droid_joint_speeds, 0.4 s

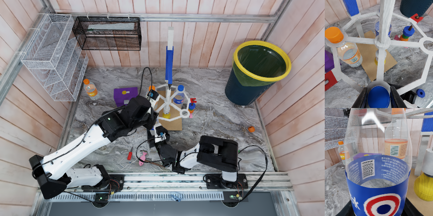R joints 75 110 36 71 52 6, 234 58 139, 92 38 -2, 38 -92 -8, 52. L joints -51 70 73 -46 -11 -11, 241 53 271, 60 -44 -67, -58 -82 2, 29. Camera -130 20 947, 50 -1 -86, -1 -100 1

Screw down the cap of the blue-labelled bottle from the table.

[0.00, -0.01, 0.00, -0.02, -0.01, 0.00, 0.88, 0.00, 0.00, 0.00, 0.00, 0.00, 0.00, 0.76]
